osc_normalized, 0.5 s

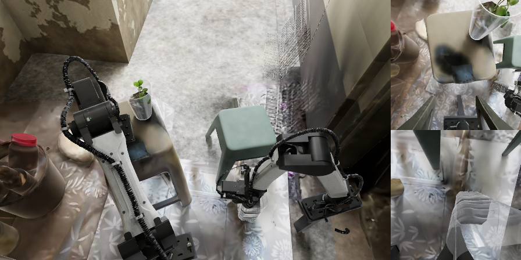R 148 -49 209, 27 -11 -96, -29 -96 2, 2. L 276 339 641, 47 -1 -88, -1 -100 1, 56. Camera -163 238 1264, 53 -15 -84, -27 -96 0

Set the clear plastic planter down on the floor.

[-0.002, -0.001, -0.061, -0.003, 0.009, -0.003, 0.15, 0.500, -0.423, 0.242, 0.044, -0.196, -0.422, 0.32]
